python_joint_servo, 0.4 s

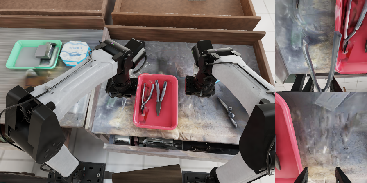R joints 11 102 76 -62 0 15, 325 -183 73, 4 1 -100, -7 -100 -1, 43. L joints -30 101 84 -74 0 -26, 279 90 113, -1 1 -100, -7 -100 -1, 26. Camera 10 0 704, 44 6 -90, 8 -100 -3
right.servo_j([0.198, 1.779, 1.327, -1.080, -0.002, 0.267])
right.gripper.move(0.043)
left.servo_j([-0.522, 1.768, 1.475, -1.291, 0.003, -0.452])
left.gripper.move(0.026)

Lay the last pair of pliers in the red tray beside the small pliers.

right.servo_j([-0.186, 1.723, 1.280, -1.125, -0.007, -0.537])
right.gripper.move(0.051)
left.servo_j([-0.822, 2.095, 1.852, -1.324, 0.006, -0.769])
left.gripper.move(0.014)
